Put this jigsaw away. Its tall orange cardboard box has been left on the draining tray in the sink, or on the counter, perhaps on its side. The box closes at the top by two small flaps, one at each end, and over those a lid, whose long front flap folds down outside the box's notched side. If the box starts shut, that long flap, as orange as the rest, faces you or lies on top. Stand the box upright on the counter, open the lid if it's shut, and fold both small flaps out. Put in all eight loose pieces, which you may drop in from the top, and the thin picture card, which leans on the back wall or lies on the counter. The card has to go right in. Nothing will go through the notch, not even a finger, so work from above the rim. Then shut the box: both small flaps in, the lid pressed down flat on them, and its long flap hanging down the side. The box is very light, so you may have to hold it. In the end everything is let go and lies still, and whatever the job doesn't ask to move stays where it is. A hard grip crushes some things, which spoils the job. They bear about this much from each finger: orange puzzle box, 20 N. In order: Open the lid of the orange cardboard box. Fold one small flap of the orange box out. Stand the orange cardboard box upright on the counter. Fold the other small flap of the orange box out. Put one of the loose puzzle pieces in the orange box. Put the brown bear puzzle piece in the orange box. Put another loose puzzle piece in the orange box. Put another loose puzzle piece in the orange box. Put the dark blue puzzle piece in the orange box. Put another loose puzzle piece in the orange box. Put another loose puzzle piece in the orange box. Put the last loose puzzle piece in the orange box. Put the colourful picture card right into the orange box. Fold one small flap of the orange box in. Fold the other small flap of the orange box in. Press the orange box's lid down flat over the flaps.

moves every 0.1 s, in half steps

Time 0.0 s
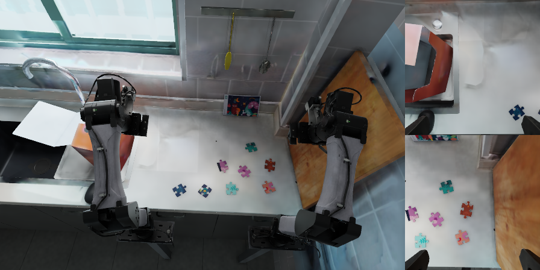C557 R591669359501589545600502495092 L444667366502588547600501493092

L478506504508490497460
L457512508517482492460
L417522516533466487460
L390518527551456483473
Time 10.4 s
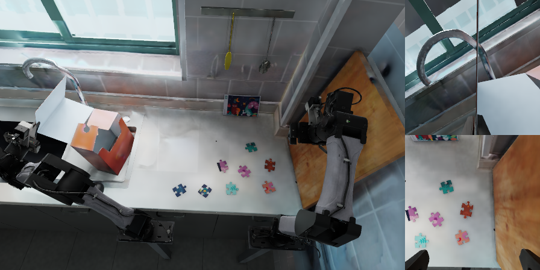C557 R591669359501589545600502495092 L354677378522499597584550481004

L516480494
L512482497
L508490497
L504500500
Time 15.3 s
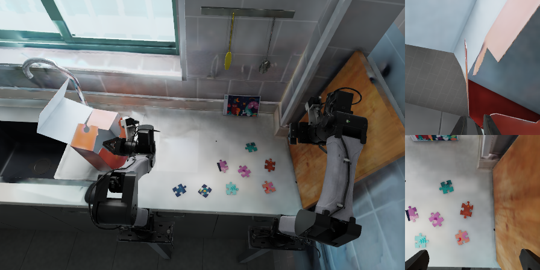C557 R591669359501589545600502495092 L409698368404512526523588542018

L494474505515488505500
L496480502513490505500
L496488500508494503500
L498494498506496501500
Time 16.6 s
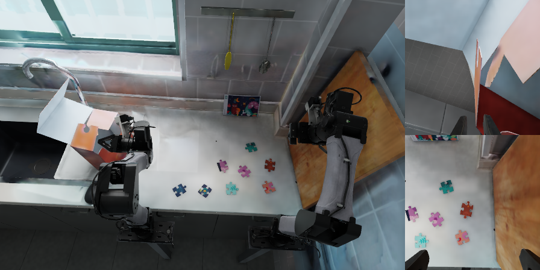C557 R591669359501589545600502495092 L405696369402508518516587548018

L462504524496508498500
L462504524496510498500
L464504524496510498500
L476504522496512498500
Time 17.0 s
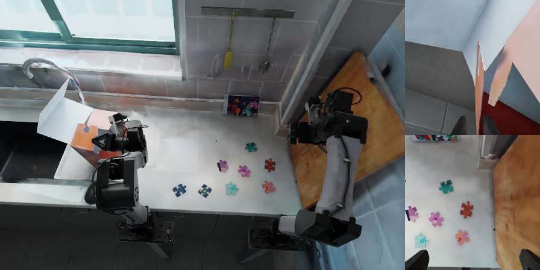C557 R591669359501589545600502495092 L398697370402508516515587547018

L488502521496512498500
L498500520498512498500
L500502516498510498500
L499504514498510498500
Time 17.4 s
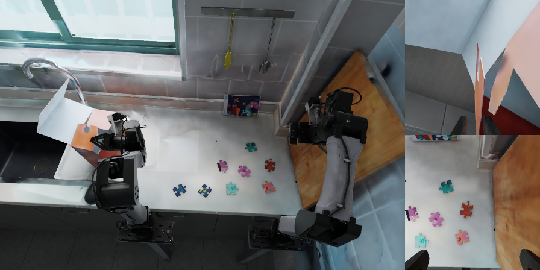C557 R591669359501589545600502495092 L397697371402508518515587547018

L499504514496510498500
L499506510496508498500
L499504506
L498504502
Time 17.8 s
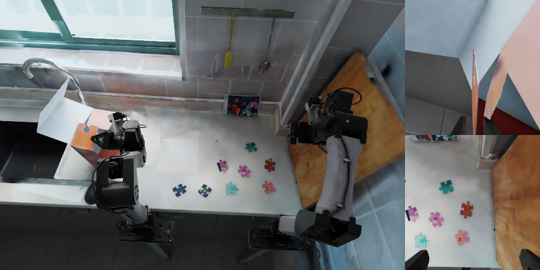C557 R591669359501589545600502495092 L397697373403509521518587545018

hold
hold
hold
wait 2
L500502498500498500495
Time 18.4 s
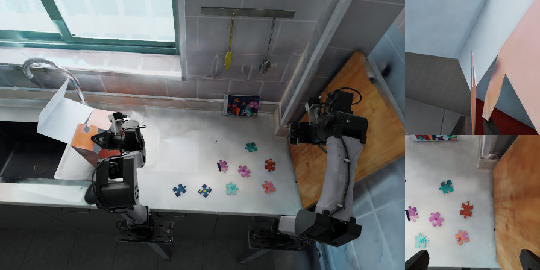C557 R591669359501589545600502495092 L397697373403509522518587545017

L500502498500498500495
L500502498500498500494
L500500498500498500495
L500498498500498500495
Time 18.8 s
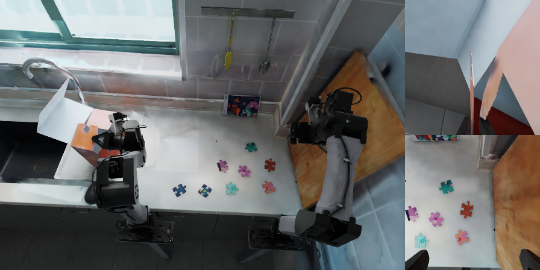C557 R591669359501589545600502495092 L397697373403509522518588545009

hold
hold
hold
hold
hold
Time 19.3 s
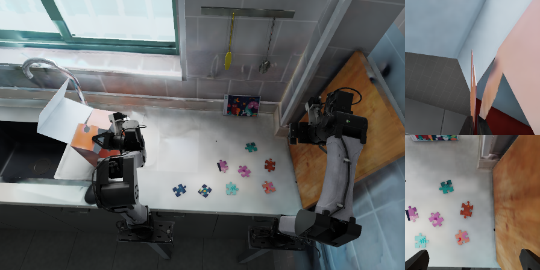C557 R591669359501589545600502495092 L397697373403509522518588545006

hold
hold
L499492494522498496500
L497486488543496490500
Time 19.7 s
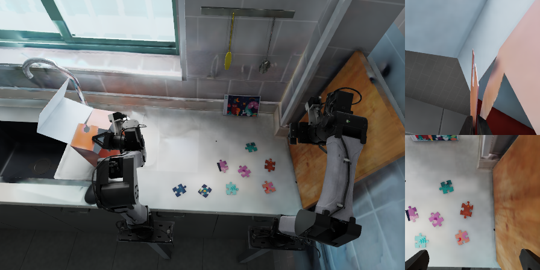C557 R591669359501589545600502495092 L397697373403509521519585548006

L496480484561496486500
L494472478571496483500
L494472478577496482500
L494478478578498480500
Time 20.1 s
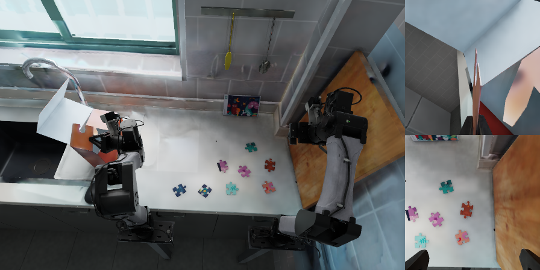C557 R591669359501589545600502495092 L396694371402509520521567571006

L496486478578500480500
L498490478576502480500
L498496476576502480500
L497506472574502481500
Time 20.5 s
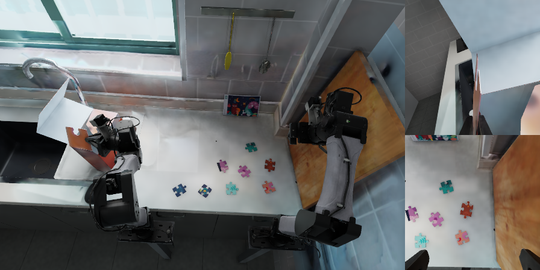C557 R591669359501589545600502495092 L395689367402509520522528594006

L497512472572504479500
L499514472572504479500
L499514472572504479500
L499518474572504481500
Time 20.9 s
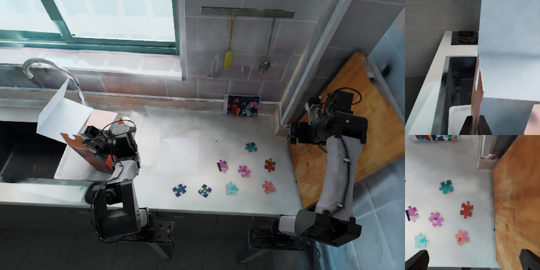C557 R591669359501589545600502495092 L394689362403509521520490597006

L499522474572504481500
L500524476574504481500
L500518478578504480500
L500514480581504482500
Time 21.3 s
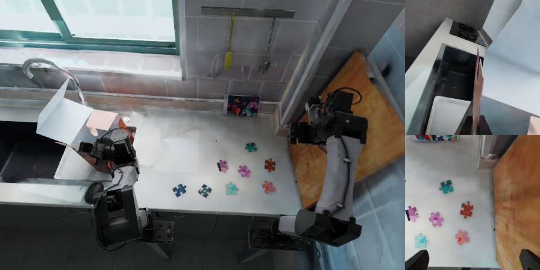C557 R591669359501589545600502495092 L393692358403511522515456589006

L502516482583504482500
L502520482583504482500
L503514490561504488500
L504508498539506492500
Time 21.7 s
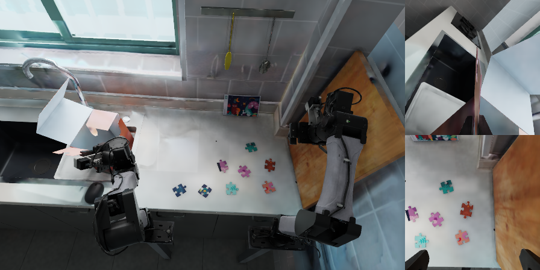C557 R591669359501589545600502495092 L392694355403511523508429570006

L506502503522508498500
L506502503512508499500
L506504501508508499500
L506504501504508500500
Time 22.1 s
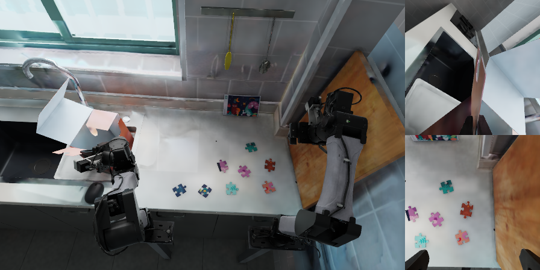C557 R591669359501589545600502495092 L392694355403510524508424565006

L504504502502508500500
hold
hold
hold
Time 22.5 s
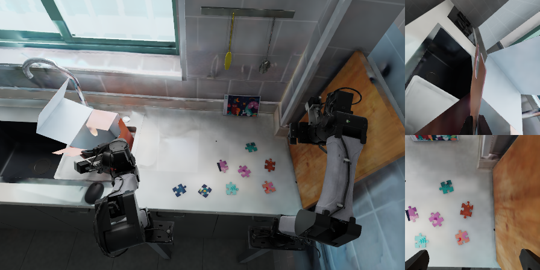C557 R591669359501589545600502495092 L393695355404510527510423563006

hold
hold
L504498498498500500511
L508498497498500500511
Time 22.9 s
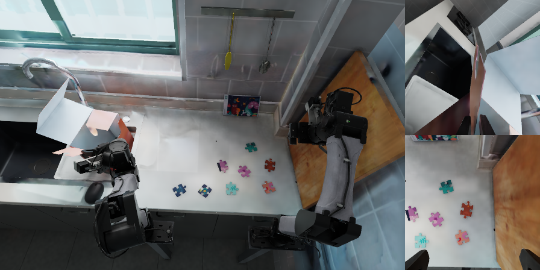C557 R591669359501589545600502495092 L393694355404510527510423563013

L523498492498498500507
L537504488
L547506483494496499500
L548510477492494499500
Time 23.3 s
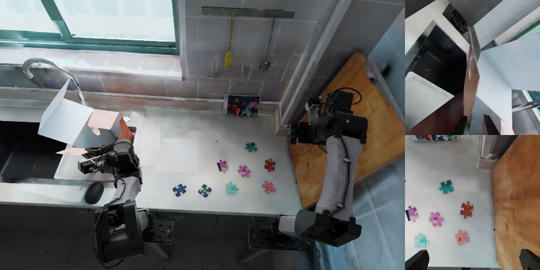C557 R591669359501589545600502495092 L398692355405508531513421560016

L532512477482500500500
L520516480472508501500
L513518491454522503500
L517524508438538502500
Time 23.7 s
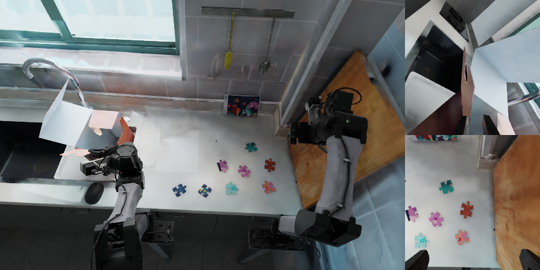C557 R591669359501589545600502495092 L402690353406508534516423562017

L520532524422550504500
L521536530414556504500
L524532538412560505500
L524520540414562504500
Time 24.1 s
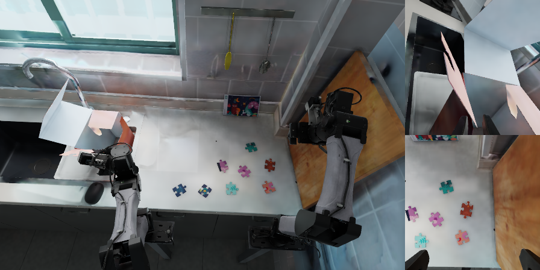C557 R591669359501589545600502495092 L403693355416520550534447578017

L526516540416562504500
L525518534416562502500
L525520532418564500500
L525524528417564498500
